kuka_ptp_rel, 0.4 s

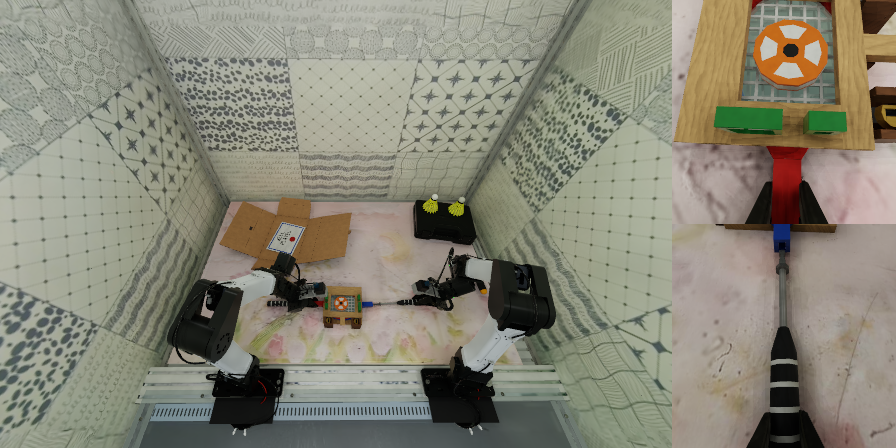R joints -12 103 49 -51 -45 -112, 241 -237 20, -5 72 -69, 100 6 -1, 17. L joints -17 91 41 -26 39 70, 231 124 26, -3 -66 -75, -100 2 2, 16. Camera -94 53 859, 63 0 -77, 0 -100 0

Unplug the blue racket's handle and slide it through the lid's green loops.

R: PTP_REL {A1 -0.15, A2 0.07, A3 -0.02, A4 -0.04, A5 0.03, A6 -0.18}
R: GRIP(1.8)
L: GRIP(4.2)
